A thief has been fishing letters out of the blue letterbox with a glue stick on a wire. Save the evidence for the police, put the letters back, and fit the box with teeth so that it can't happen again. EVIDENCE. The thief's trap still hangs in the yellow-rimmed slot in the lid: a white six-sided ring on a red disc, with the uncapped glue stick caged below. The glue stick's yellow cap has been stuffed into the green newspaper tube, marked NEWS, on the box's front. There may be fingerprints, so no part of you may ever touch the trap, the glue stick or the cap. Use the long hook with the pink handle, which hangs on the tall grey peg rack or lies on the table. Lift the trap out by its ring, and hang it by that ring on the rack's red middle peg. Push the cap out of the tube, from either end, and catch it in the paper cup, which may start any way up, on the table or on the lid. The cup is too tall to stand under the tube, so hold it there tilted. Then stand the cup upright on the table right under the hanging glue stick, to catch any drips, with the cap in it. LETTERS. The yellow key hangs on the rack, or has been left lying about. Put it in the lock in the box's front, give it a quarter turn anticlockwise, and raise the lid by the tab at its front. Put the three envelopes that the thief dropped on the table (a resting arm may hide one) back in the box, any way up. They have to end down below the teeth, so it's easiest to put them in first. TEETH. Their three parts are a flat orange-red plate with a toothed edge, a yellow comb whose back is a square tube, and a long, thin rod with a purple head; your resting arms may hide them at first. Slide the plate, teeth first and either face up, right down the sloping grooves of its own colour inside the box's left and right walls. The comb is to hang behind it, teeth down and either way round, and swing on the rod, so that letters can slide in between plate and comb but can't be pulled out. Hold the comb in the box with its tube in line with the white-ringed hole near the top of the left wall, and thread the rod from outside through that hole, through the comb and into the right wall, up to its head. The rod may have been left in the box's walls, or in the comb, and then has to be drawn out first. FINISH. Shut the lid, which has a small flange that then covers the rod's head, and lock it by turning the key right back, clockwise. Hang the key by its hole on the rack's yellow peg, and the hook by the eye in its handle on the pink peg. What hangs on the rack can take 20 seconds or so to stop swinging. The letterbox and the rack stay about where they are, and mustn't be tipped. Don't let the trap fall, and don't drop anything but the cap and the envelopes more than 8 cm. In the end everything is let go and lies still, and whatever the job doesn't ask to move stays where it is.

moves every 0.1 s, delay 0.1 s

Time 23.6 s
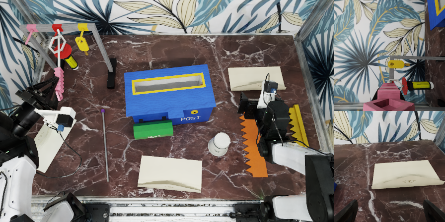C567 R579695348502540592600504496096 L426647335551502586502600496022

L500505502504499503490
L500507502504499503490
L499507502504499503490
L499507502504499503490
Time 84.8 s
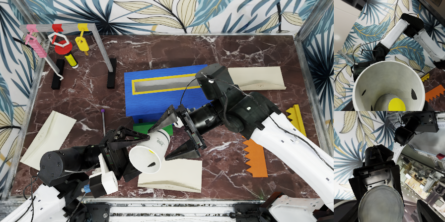C567 R497638287412525459548558434078 L493630280596471501523573435065

R514488508502499502500 L457531542480477492490
R507492500501498502500 L449538549476472490490
R503495495500497502500 L444534553477469488490
R502495495500498502500 L441530554478467487490
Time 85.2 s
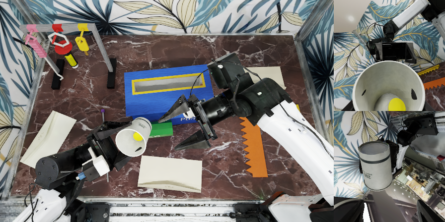C567 R502636291411525461546559434078 L481640293591470530542559431065

R501494496 L439527555480467487490
R501494497 L438529555479467488490
R501494498 L438537553478468489490
R500495498 L439541549478469490490
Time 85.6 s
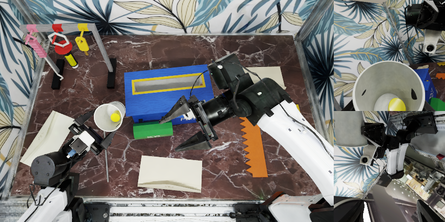C567 R502636290412524460546559434078 L461650314568474569573537443065

R500495499 L440549544477470490490
R500497500 L440553541476471491490
R500497500 L440556536477471492490
L440556533477471492490
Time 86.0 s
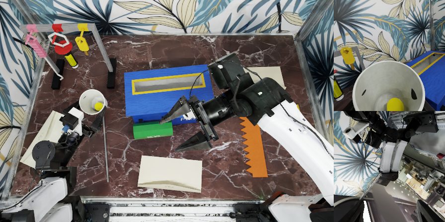C567 R502635290412524459546560434078 L443668329542493590590517459065

L441553533479472493490
L441550533481472494490
L442551536482474494490
L443551537483475494490
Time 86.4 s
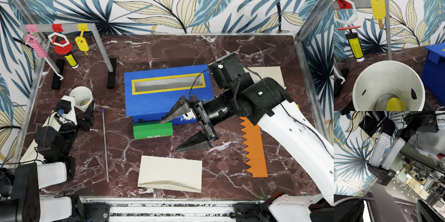C567 R502635290412524459546560434078 L426687341518515597598504482065

L453544541487480496490
L463538544490485497490
L479527538494491498490
L489520530497495498490
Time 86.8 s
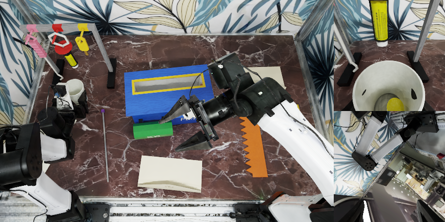C567 R502635290412524459546560434078 L415698356504525597600501496065

L496513514498498499490
L498510504
L500507498
L500507497
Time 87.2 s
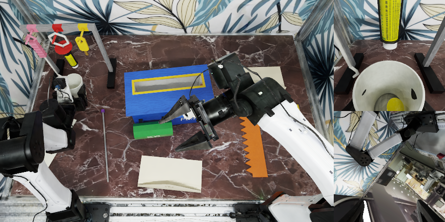C567 R502635290412524459546560434078 L413700362501525597600500499065

L500507498
L500507498
L500506498
L500504498
L500502498
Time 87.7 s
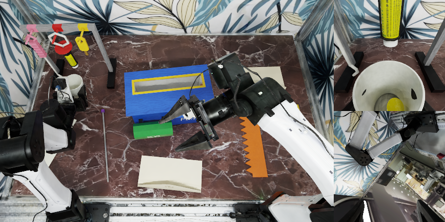C567 R502635290412524459546560434078 L413701362501526596600500499065

L501502498
L501502498
L501502498
L501502498
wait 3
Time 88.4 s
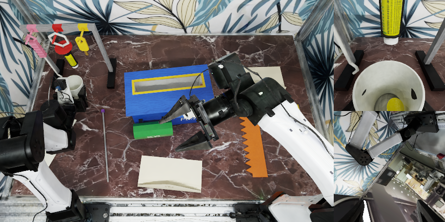C567 R502634290412524460546560435078 L413702361501527596600499499065

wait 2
L500498509502500500490
L500498519505500500490
L500498527506500500490
L498494531508499500490
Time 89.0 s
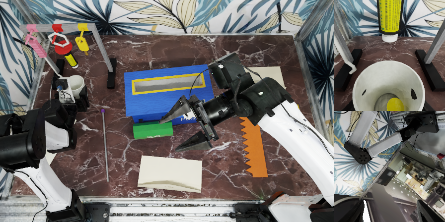C567 R502634290412524460546560435078 L413704363501527596600499499065

L498491531509499500490
L497491530509499500490
L497494527508499501490
L498495524507500501490
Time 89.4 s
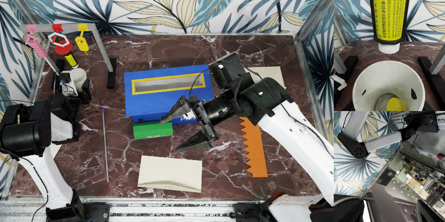C567 R502634290412524460546560434078 L413705372501522598600499499065

L498495519506500501490
L498496514504500500490
L499498510503500500490
L499501509
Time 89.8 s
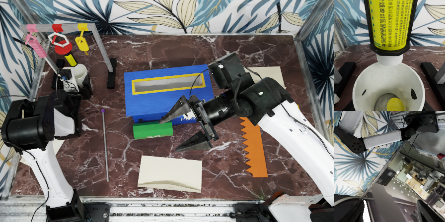C567 R502634290412524460546560434078 L413706377501518598600499499065

L499501507
L499501505
L499501503
L499501503
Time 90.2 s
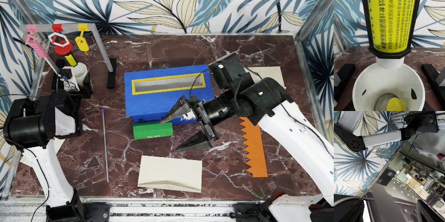C567 R502634290412524460546560434078 L413706378501516599600499499065

L499501503
L499501503
L499501503
L500501502
hold
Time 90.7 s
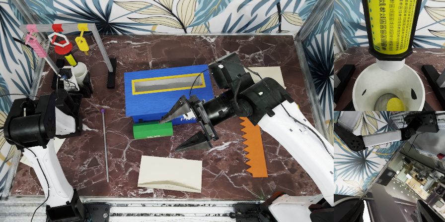C567 R502634290412524460546560434078 L413706378501516599600499499065

hold
hold
L500501500499500500527
L500501500499500500527
L500500500500500500519
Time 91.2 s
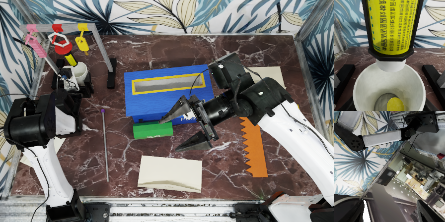C567 R502634290412524460546560434078 L413706379501516599600499499081

hold
L500498500
L500498500
L500496500
L500495501
L501491489503500501500
L501487477504501501500
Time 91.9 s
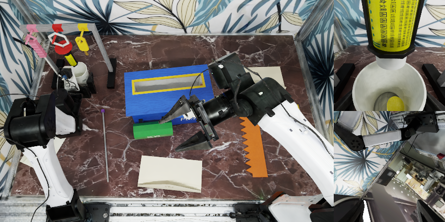C567 R502634290412524460546560434078 L413707378501517599600499499091

L501484459503500501500
L500474450505500501500
L504453448508499502500
L506440448510498502500
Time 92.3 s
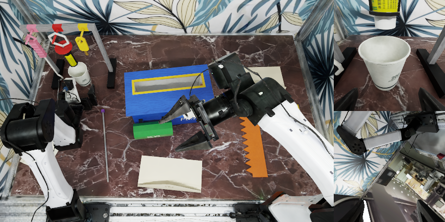C567 R502634290412524460546560434078 L415709365501523597600498499091

L516425467514498502461
L523418485516498502461
L531418501517499501478
L533425503514499501500
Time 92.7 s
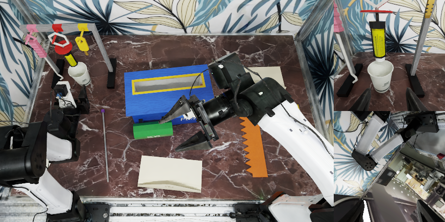C567 R502634290412524460546560434078 L421685355501507600600500499053

L529432504512499500500
L527433505513500500500
L514456503508499500500
L503479501503498500500
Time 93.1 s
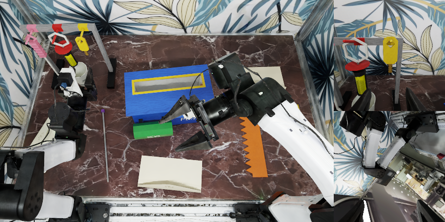C567 R502634290412524460546560434078 L433662357505490599600500495052

L496496499
L496498498
L497495498
L497493498
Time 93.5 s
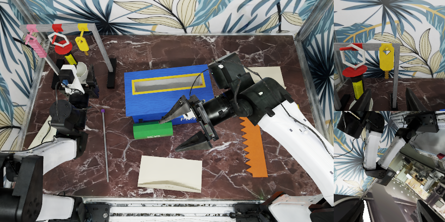C567 R502634290412524460546560434078 L434661357504490599600500496052

L498493498
L499493498
L499496499
hold
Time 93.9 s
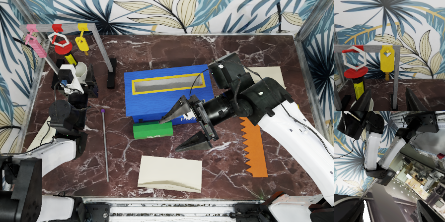C567 R502634290412524460546560434078 L434659357503489599600500497052

hold
hold
L498500513499500501500
L498501526498499501500
L497500537
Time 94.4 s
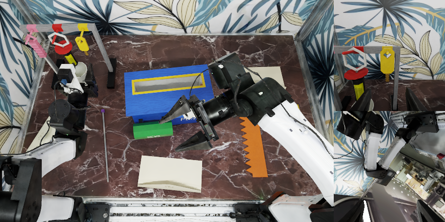C567 R502634290412524460546560434078 L434657359503488599600500497052

L498505541496499500500
L497508534496499500500
L498507528
L498509517
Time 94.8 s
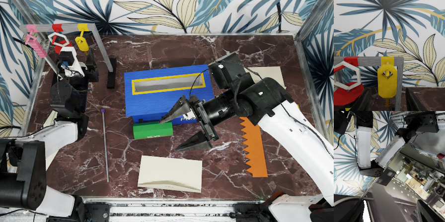C567 R502634290412524460546560434078 L434655369502488599600500498052

L498511510
L498512505
L498512505
L498511505
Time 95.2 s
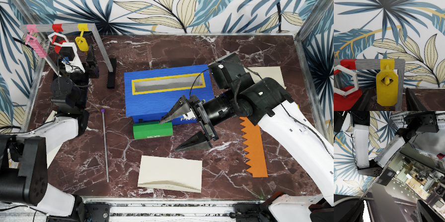C567 R502634290412524460546560434078 L434655372502489599600500498052

L498509504
L499504502
hold
L500499500501501500460
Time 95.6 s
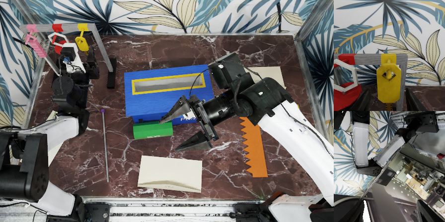C567 R502634290412524460546560434078 L434657373502491600600500498052

L500500500501501500460
L500500500501501500466
L500500500501500500472
L500500500501500500472
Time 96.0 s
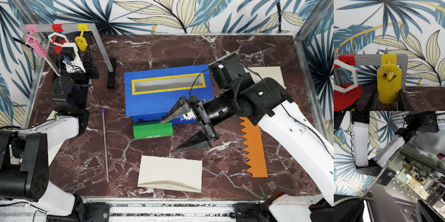C567 R502634290412524460546560434078 L433657373502491600600500498029

L500500500500500500472
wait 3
L500501500
L500498496
L500496493
L500495488
L500494483
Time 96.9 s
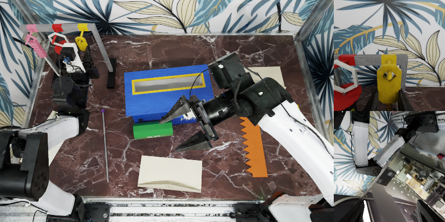C567 R502634290412524460546560434078 L433657373502490600600500498029

L500493479
L501493478
L501494479
L502494479
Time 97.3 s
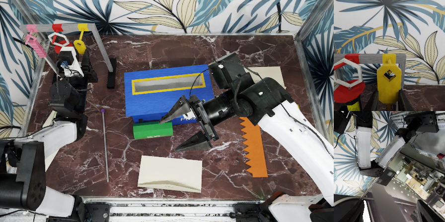C567 R502634290412524460546560434078 L433656368502490600600500498029

L502495484
L502496489
L503498493
L503499494
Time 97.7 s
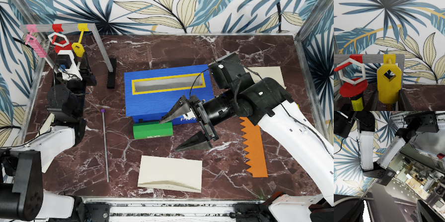C567 R502634290412524460546560434078 L433655365502490599600500498029

L503499494
L502498495
L502498496
L501499498
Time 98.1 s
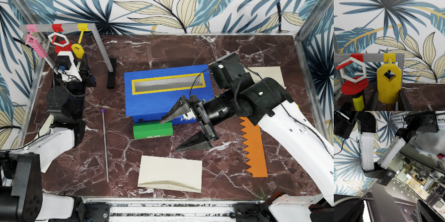C567 R502634290412524460546560434078 L433655364502490600600500498029

hold
hold
hold
hold
R505512521508505500475 L527498483504513511490
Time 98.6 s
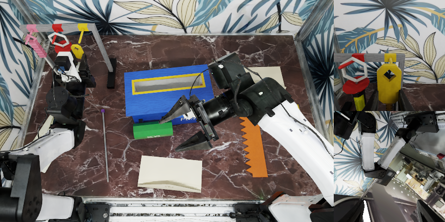C567 R502634290412524460546560434078 L433655363501491600600500499029

R510523541515511499475 L552496466508525521490
R518535560520516497486 L571496454511533528490
R522545570520519495500 L578491451515537529490
R521546561514516495500 L579493451517537529490
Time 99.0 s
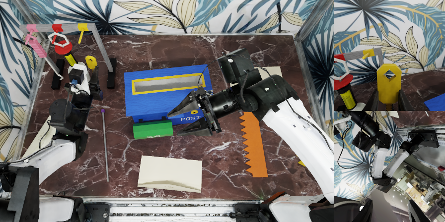C567 R506638301408529473539568438053 L446657353523491597596517479029

R519544552509513495500 L577498450517537528490
R511532533505508496500 L577502449517537527490
R505520519503504498500 L575503448518537526490
R501513509 L573505448519536524490
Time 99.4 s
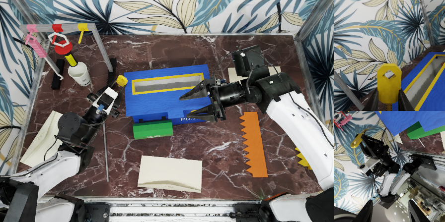C567 R513648315407534489533571439053 L470657338559489580575544450029

R500511505 L571508449518536523490
R500512504 L562509457514531519490
R501512503 L553505465512526514490
R501510503 L533500481508516508490
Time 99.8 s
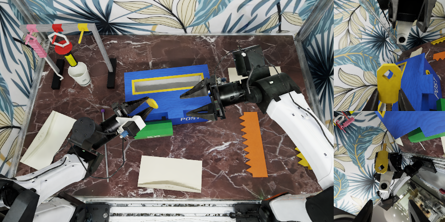C567 R513649316407535491533573440053 L491659322585493552544566439029

R500507503 L517500493505509505490
R500504502 L507504500501504503490
L505503502500503502490
L504502503
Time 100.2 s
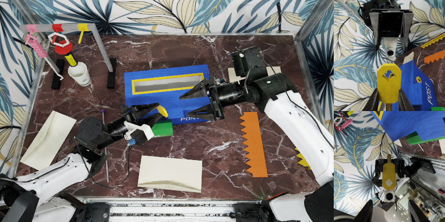C567 R513651316407535490534572439053 L497659317590494544535571439029

L503502503
L503501502
L502500501
hold
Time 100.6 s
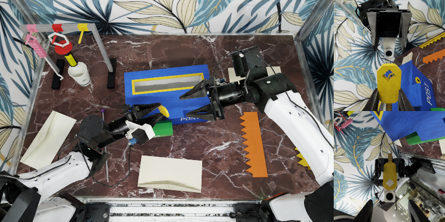C567 R513651316407535490534572439053 L498659318591495542533571438029

hold
hold
hold
R488501504500502501500
R476503508501505502500
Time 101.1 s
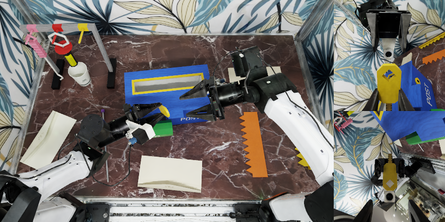C567 R513651317407535490533572439053 L498659318591495541532571438029

R469507506500505502500
R466505502501503502500
R473501500501502502500
R479502499501501501500
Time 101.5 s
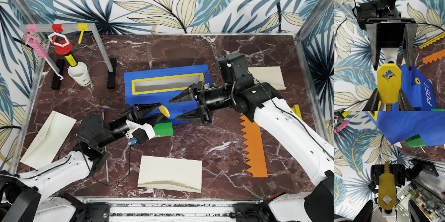C567 R504656316407535491533571438053 L498659318591495541532571438029

R488501501
R493501502
R496498503
R497498502
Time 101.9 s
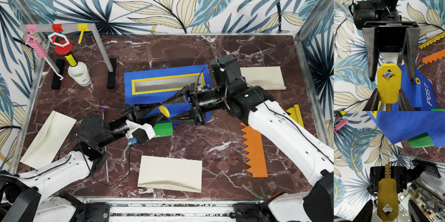C567 R501657315407535491533571438053 L498659318591495541532571438029

R497498501
R497498501
R498498501
hold
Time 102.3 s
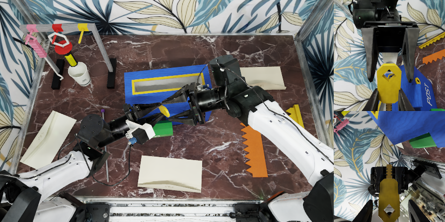C567 R500656316407535492532572438053 L498659318591495541532571438029

R499499500500500500460
R499499500500500500460
R500499500500500500467
R500499500500500500472
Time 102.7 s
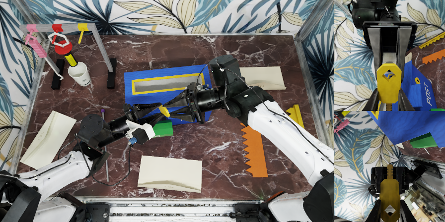C567 R500656316407535492532571438029 L498659318591495541532571438029

R500499500500500500472
R500499500500500500472
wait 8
L500500499500500500520
L500500499500500500520
L500500499500500500518
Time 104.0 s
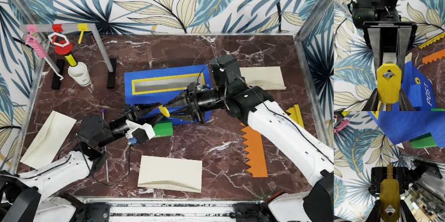C567 R500656316407535492532571438029 L498659318591495541532571438039

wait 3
L501501498
L501501497500502500500
R502503497500499499490 L491504489499503501500
R504507493499497498490 L480508481498505502500
R522511487502495493490 L460517479495504505500
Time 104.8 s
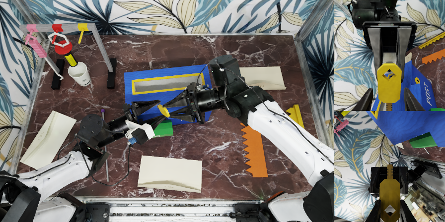C567 R500657315407536491533570437029 L496659317591495541532572438047

R539514482506492490490 L447524480493502507500
R555515486515497491490 L437533501487494512500
R565515491524503495490 L433540519482487515500
R555513489530510503490 L429545527478475518475
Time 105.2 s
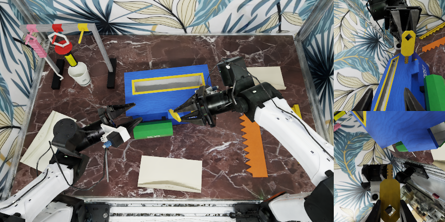C567 R511661314410543492540571442029 L477662318587502549533571438047

R540512490533515510490 L426544527477467520475
R523513495533515514490 L429542513478461522486
R513510503533515516490 L430543506479458524500
R506505510532514516490 L432545497478456524500
